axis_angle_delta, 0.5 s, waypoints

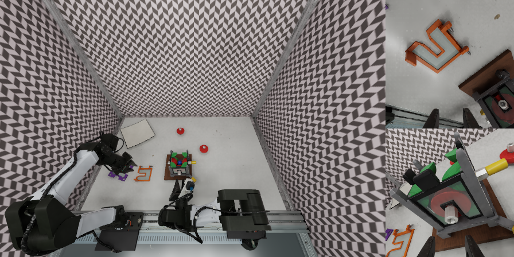R 162 18 106, 97 15 -21, 2 -86 -51, 30. L 228 271 137, 11 -33 -94, 77 -57 29, 24. Camera -45 -55 799, 63 1 -77, 0 -100 -1

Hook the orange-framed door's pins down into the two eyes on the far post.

right position: 0.0 0.0 0.0; rotation: -1.00 -0.01 -0.01 0.1; gripper: 3.0
left position: -2.7 3.5 -5.4; rotation: 0.05 0.42 0.91 38.3; gripper: 2.4
